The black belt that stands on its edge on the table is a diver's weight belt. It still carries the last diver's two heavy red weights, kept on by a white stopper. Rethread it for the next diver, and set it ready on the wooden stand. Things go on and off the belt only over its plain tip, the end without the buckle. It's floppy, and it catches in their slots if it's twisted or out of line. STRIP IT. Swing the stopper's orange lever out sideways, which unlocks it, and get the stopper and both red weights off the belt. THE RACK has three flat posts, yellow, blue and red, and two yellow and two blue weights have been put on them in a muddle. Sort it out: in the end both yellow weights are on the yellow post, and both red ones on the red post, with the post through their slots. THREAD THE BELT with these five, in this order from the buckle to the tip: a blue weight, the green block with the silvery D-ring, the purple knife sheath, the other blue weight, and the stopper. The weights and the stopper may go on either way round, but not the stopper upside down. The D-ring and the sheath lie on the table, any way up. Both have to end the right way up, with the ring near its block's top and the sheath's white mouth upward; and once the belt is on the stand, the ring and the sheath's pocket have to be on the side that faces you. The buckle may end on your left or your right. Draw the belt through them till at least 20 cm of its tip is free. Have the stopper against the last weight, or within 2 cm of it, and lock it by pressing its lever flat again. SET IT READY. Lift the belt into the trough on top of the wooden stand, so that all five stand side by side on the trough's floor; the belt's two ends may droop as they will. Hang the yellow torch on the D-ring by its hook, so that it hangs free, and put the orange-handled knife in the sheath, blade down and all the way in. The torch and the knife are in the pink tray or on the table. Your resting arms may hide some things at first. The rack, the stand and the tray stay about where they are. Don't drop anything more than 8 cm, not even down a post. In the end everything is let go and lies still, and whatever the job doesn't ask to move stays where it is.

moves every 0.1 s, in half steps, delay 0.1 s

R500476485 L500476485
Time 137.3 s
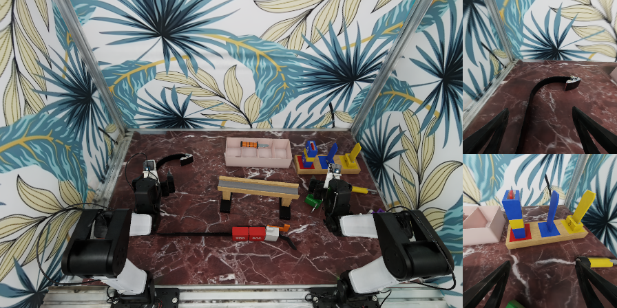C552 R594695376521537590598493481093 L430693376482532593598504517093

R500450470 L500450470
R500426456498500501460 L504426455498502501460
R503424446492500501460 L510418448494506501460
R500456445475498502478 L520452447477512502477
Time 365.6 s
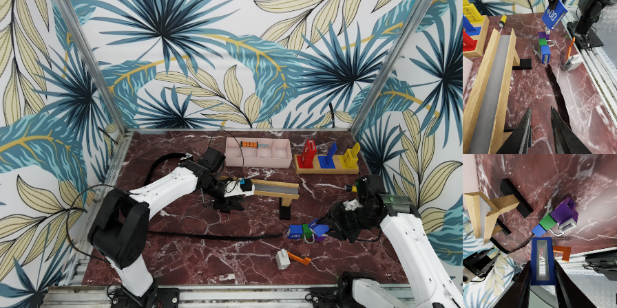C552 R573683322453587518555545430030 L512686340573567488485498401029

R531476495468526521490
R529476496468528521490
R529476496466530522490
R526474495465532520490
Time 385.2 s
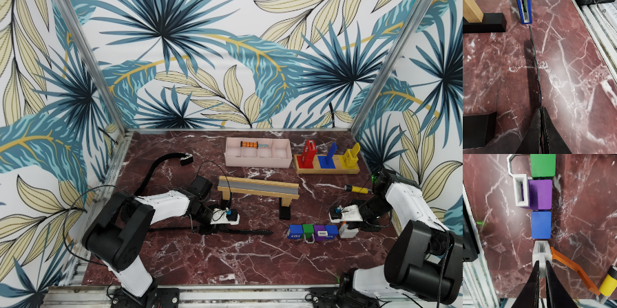C552 R602699329482598499500501600008 L499711328565575487483498401004

R486508498501500508494
R486504498499500507494
R487498499499502507494
R486498498499502507494
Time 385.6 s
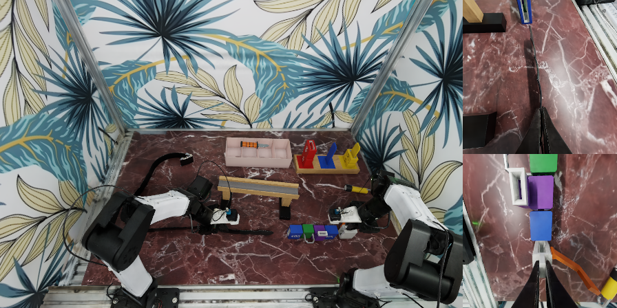C552 R602701329483598499500501600008 L499711328565575487483498401004

R485496496499502507494
R485494496500502509494
R485494496499502507494
R487496495499502507494
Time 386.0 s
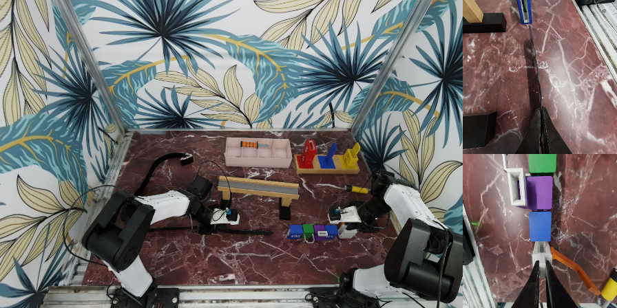C552 R602701329481598499500500600008 L499711328565575487483498401004

R491496495
R494496496
R497498497
hold
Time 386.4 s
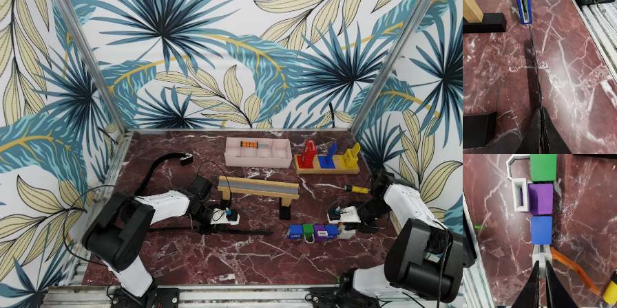C552 R601701329479598499500501600008 L499711328565575487483498401004

hold
hold
R496500500 L513500501
R491500500 L527500501
R487502499 L537500504
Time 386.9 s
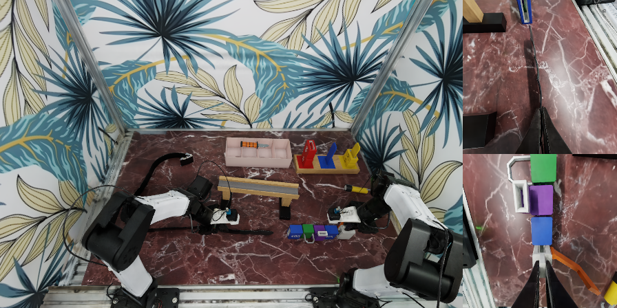C552 R600701329479598499501502600008 L499711328565575487484497401004

R485504500 L545500508
R489504500 L545502513
R496504502 L542508512
R502502504 L537512510
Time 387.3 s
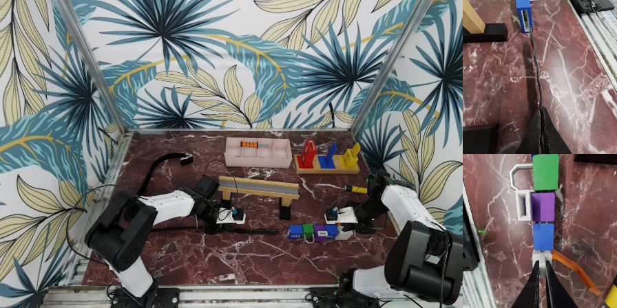C552 R598701328479598498501502600008 L505709328566574487482498402004

R502502504 L536514508
R502502504 L534514509
R502502504 L534514509
R502502505 L533514510
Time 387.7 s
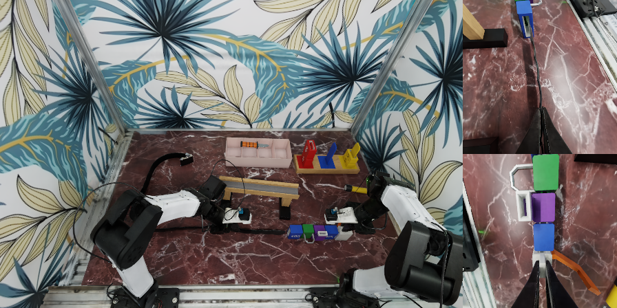C552 R598701328479598498501502600008 L509710328566574486482497402004

R502500505 L531512510
R502500504 L528512509
L526512508
L526514508
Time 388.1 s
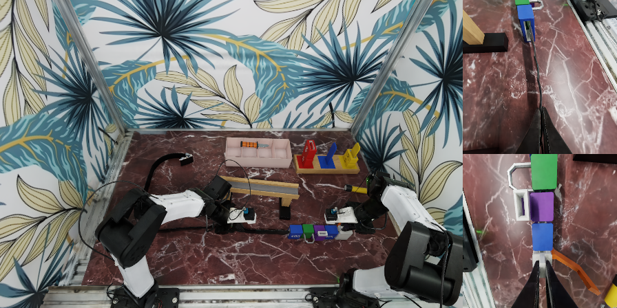C552 R599702328479598499501501600008 L513709328566574486483497402004

L526514508
L522514510
L517514508
L512514508
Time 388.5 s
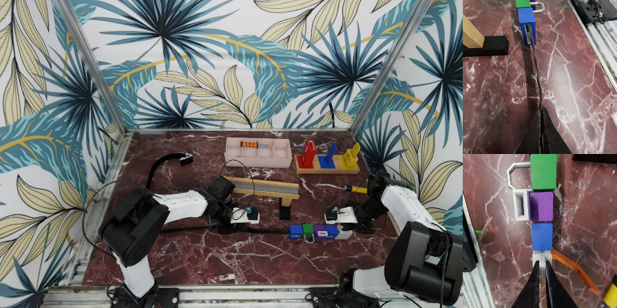C552 R599701329479598499501501600008 L515709328566574486483497401004

L510514507
L510514507
L510514507
L507512506
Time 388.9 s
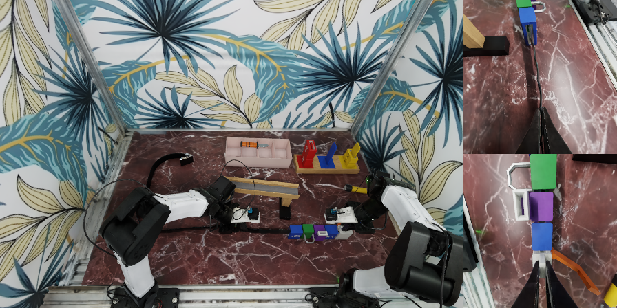C552 R599701329479598499501501600008 L516710328566574487483497401004

L504506505
L503502503
hold
hold
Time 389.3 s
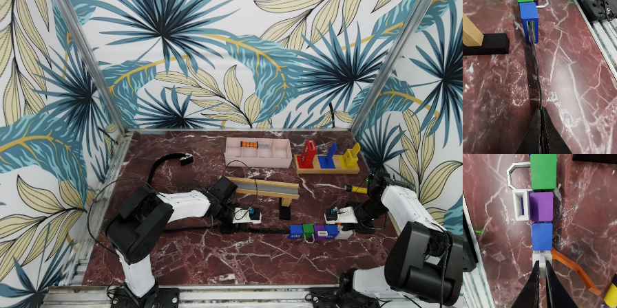C552 R599701329479598499501501600008 L517711329565575487484497401004

hold
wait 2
L513500501
L529500500501500497496
L541498499
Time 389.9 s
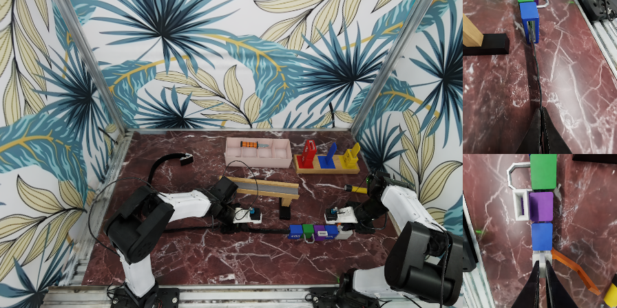C552 R599701329479598499501501600008 L518711329565575487484497401004

L545498498
L546496501
L545496504
L544496505
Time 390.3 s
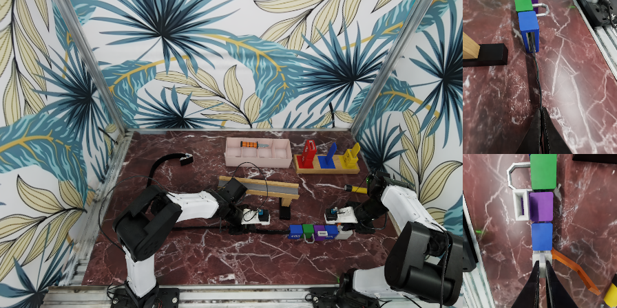C552 R599701329479598499501501600008 L526712328565575487483498401004

L544496505
L529498502
L525498502
L522500501
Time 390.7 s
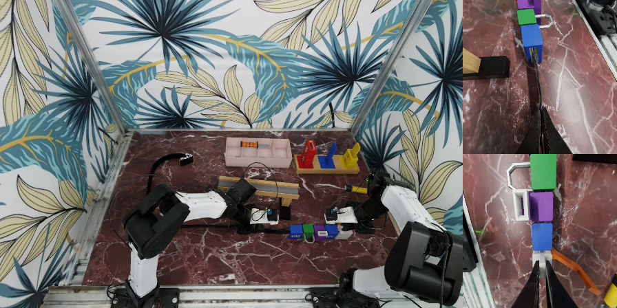C552 R599701329479598499501501600008 L531711329565575487483498401004

L525500502
L519500503
L516500502
L514500502
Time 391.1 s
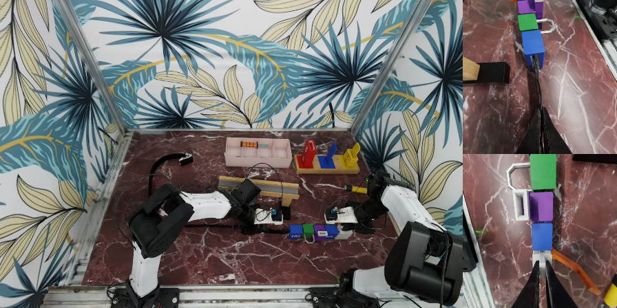C552 R599701329479598499501501600008 L535711329565575487484498401004

L519500503
L519498503
L519498503
L512498501
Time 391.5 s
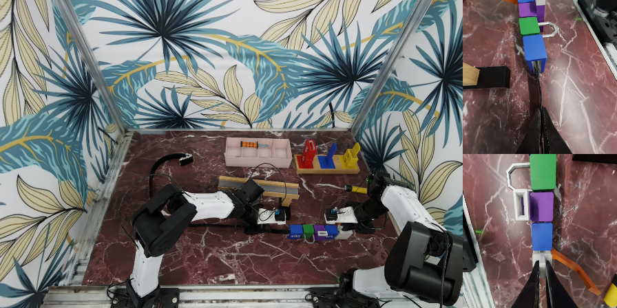C552 R599701329479598499501501600008 L537711329565575488484498401004

L505500502
hold
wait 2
L513498501
L526496499
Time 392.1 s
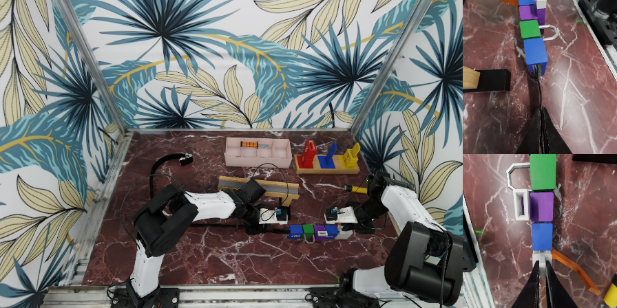C552 R599701329479598499501501600008 L538711329565575488484498401004

L523496498
L523496498
L519500498
L522500499
